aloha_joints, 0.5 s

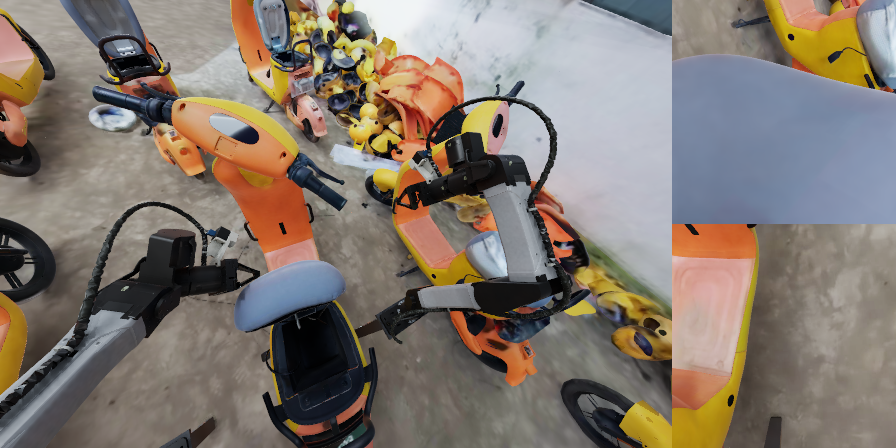R joints -14 76 97 -84 -6 -11, 270 -425 932, 45 1 -89, -1 -100 -1, 93. L joints -34 94 67 -22 50 -31, 264 47 818, -7 -87 -49, -34 -44 83, 0. Camera 58 76 1355, 40 -44 -80, -47 -85 24
[-0.597, 1.643, 1.177, -0.387, 0.866, -0.548, 0.00, -0.236, 1.334, 1.694, -1.473, -0.110, -0.196, 1.00]

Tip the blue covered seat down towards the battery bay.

[-0.597, 1.683, 1.222, -0.433, 0.935, -0.535, 0.00, -0.236, 1.334, 1.694, -1.473, -0.110, -0.196, 1.00]
